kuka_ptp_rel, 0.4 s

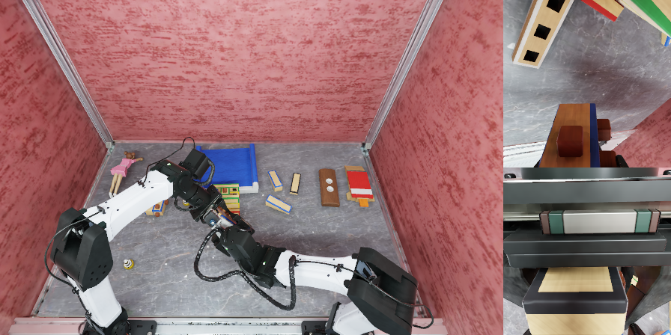R joints 62 85 42 15 32 -12, 269 17 160, 82 43 -39, 57 -71 42, 56. L joints -31 104 87 -57 32 -70, 294 26 152, -6 -56 -82, 58 -69 43, 42. Camera -126 -62 893, 64 0 -77, 0 -100 0

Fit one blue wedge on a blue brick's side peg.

R: PTP_REL {A1 0.97, A2 -1.71, A3 -0.56, A4 -1.57, A5 0.89, A6 0.57}
R: GRIP(57.0)
L: PTP_REL {A1 0.03, A2 -0.04, A3 -0.11, A4 0.40, A5 -0.84, A6 0.14}
L: GRIP(0.0)
